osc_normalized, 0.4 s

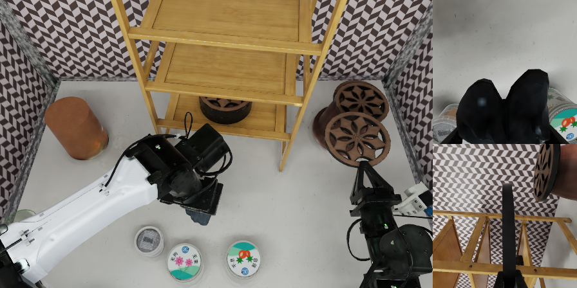R 293 -305 236, 100 2 4, 4 -6 -100, 9. L 247 42 172, 13 -14 -98, -27 -96 10, 73. Camera 2 -8 830, 51 1 -86, 1 -100 -1

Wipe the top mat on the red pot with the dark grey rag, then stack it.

[-0.179, 0.207, 0.017, -0.062, -0.016, 0.153, 1.00, -0.156, 0.182, 0.156, -0.026, -0.083, -0.144, 0.32]
